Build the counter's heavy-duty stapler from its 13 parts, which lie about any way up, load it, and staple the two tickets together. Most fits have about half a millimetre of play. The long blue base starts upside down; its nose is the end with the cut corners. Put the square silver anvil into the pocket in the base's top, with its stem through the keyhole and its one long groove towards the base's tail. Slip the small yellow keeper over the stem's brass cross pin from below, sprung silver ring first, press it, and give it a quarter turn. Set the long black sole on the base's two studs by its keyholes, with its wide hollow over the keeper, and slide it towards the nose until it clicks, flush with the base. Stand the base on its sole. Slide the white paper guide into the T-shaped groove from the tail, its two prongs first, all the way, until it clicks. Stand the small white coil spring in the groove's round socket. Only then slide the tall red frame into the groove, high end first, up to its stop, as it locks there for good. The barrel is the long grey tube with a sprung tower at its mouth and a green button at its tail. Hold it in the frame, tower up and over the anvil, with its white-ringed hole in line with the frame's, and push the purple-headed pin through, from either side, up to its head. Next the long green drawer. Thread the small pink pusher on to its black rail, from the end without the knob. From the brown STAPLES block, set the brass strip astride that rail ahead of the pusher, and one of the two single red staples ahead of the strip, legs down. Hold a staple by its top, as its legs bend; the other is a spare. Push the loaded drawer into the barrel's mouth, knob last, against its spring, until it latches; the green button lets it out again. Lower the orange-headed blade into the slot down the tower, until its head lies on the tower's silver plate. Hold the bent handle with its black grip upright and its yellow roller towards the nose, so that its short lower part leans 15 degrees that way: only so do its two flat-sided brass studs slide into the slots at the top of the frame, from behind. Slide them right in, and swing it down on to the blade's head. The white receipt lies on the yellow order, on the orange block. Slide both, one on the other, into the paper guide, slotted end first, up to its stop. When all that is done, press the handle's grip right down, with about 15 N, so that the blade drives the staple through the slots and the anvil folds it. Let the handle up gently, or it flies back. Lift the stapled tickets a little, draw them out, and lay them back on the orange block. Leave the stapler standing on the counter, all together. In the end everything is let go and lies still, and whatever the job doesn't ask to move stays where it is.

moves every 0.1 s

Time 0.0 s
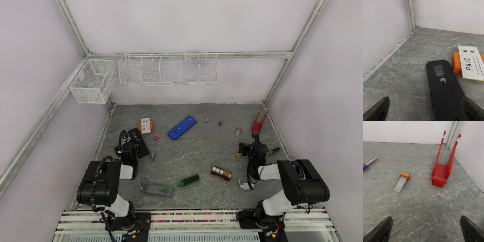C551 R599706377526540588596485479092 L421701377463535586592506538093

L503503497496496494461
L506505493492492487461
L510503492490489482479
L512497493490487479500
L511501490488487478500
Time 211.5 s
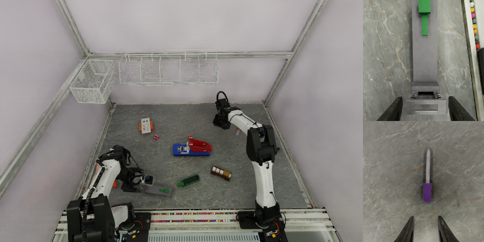C551 R560715414504592540592513463032 L450708316538592494482501402059

R507499516506504498500
R507498515506504498500
R506496514506504498500
R506493513507503498500
R505491513507503498500
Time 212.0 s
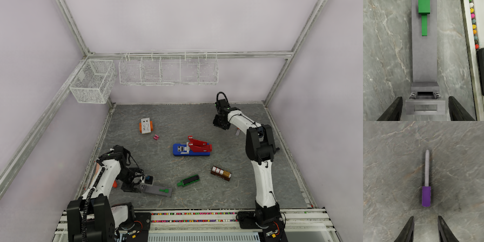C551 R561716415504592539592512462032 L450708316538592494482501402059

R505492513507503498500
R506492512506503498500
R506493510506503498500
R505494508504503498500
R503496505503502499500
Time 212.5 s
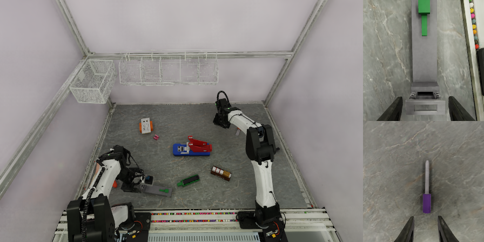C551 R562715418506590544591513461032 L450708316538592494482501402059

R501497502
hold
hold
hold
L503507502501499500500
L505515504501497500500
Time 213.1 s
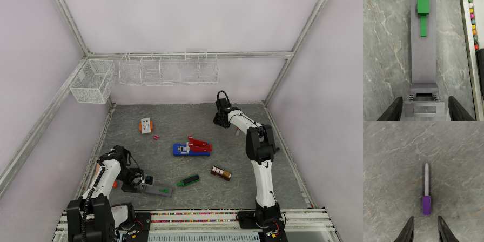C551 R562715418507589545591513460032 L450708316538592493482500402059

L504513505502497500500
L504513508503498500500
L504512510504498500500
L504511509503499500500
L504510508503499499500
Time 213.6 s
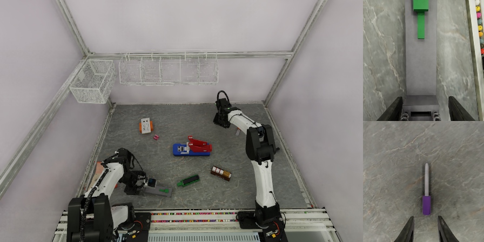C551 R562715418507589545591513460032 L452714315537593493483499401059

L504509509503499499500
L504510508503499499500
L505510506
L504509505502500499500
L505508504
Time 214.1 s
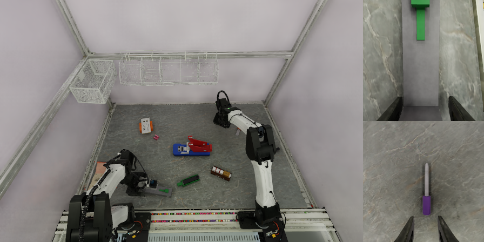C551 R562715418507589545591513460032 L453717314537593493483499401059

L504506505
L503504505
L502502506
L501501506
L502501506
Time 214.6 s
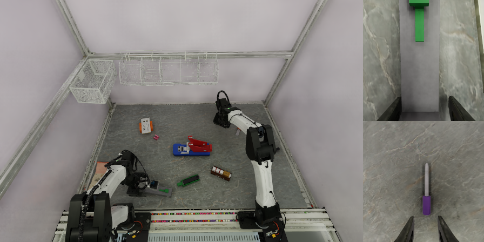C551 R562715418507589545591513460032 L454718314537593493483500401059

L502501506
L502500505
L502500503
L502499502
L501499501
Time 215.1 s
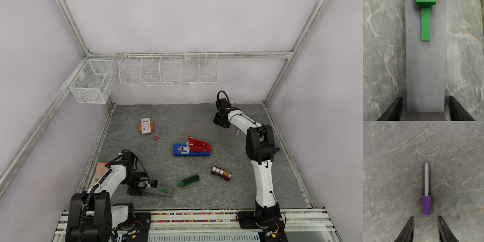C551 R562715418507589544591513460032 L454719316537593495483501401059

hold
hold
hold
hold
L500500500499500500460
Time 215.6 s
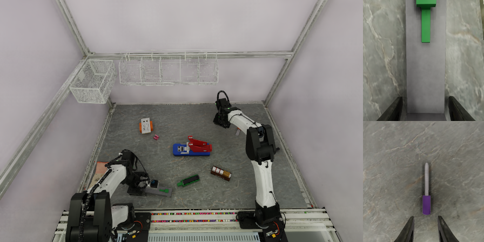C551 R562715418507589544591513460032 L454719316538592495483501401050

L500500500499500500460
L500500500499500500460
L499500500500500500463
L499500500500500500463
L500500500500500500463
L500491497499500500490
L499482495498500501490
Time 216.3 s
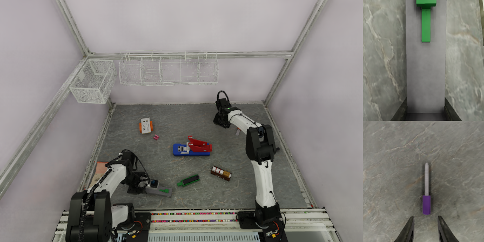C551 R562715418507589544591513460032 L454718315538592494483500401038

L501467503498498502490
L502454515499496503490
L504450530499494504490
L504452538498493505490
L503466539497493506490
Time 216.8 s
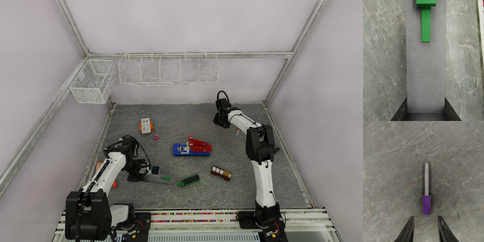C551 R562715418507589544591513460032 L457702327537593496486501401038

L502476537498494506490
L501482536499494506490
L500487526500495505490
L501489531501496505490
L502491534502496504490
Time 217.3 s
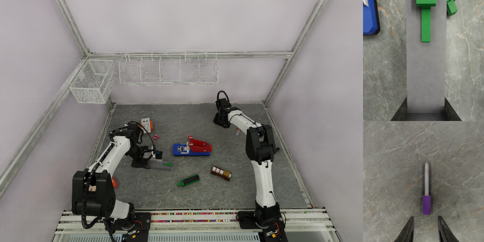C551 R562715418507589544591513460032 L459697340534594495491498400038

L504491544503496505490
L502493535503496504490
L505495536504496504490
L507497538504496504490
L510498546504496505490
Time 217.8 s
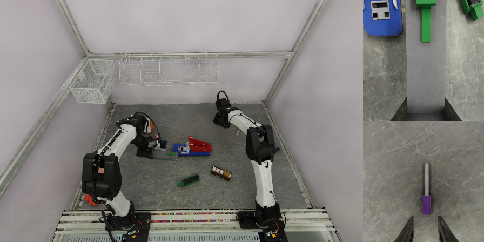C551 R562715418507589544591513460032 L462697353532595495494497400038

L513502547505495505490
L513503543505495505490
L511503536505495504490
L510502530505495503490
L509502526505496503490
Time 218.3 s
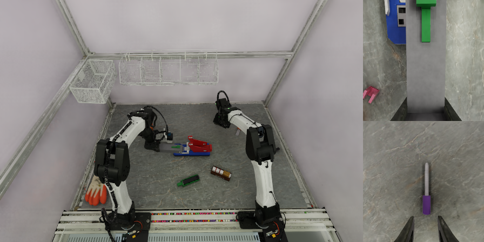C551 R562715418507589544591513460032 L468700365529596495498495400038

L509501522506497503490
L506499519506498503490
L506496516506498502490
L506494514506498502490
L508493514505499502490
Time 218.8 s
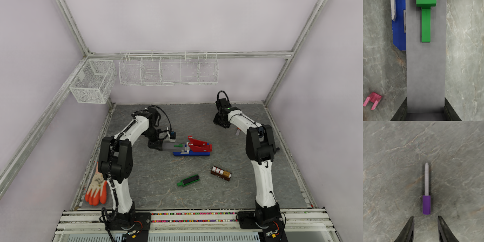C551 R562715418507589544591513460032 L471702367528596495500495400038

L509493513505500502490
L508494513505500502490
L507494511505500502490
L504494510505499502490
L501493510505499502490
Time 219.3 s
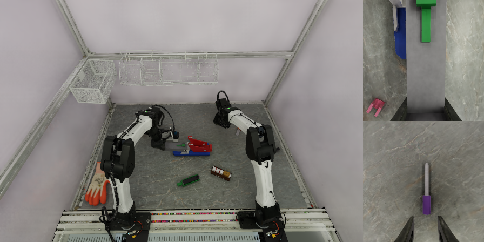C551 R562715418507589544591513460032 L475702368528596495498496400038

L499493510505499502490
L499493510505499502490
L499493510505499501490
L499493510505499501490
L499494509505499501490
